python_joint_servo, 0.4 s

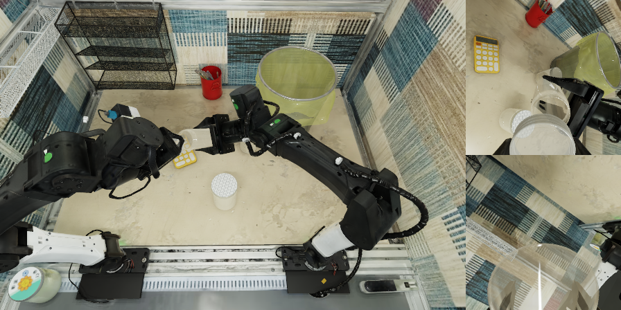R joints 40 86 75 -25 -37 118, 268 40 274, 12 87 -47, -82 -17 -54, 52. L joints -67 69 93 -72 -30 -83, 188 89 359, 68 -34 -65, 21 -76 62, 55. Camera -129 -45 842, 52 -1 -85, -1 -100 1
right.servo_j([0.692, 1.506, 1.316, -0.429, -0.648, 2.065])
right.gripper.move(0.052)
left.servo_j([-1.170, 1.199, 1.619, -1.258, -0.526, -1.450])
left.gripper.move(0.055)

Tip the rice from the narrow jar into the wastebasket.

right.servo_j([0.703, 1.504, 1.290, -0.441, -0.655, 2.064])
right.gripper.move(0.011)
left.gripper.move(0.015)
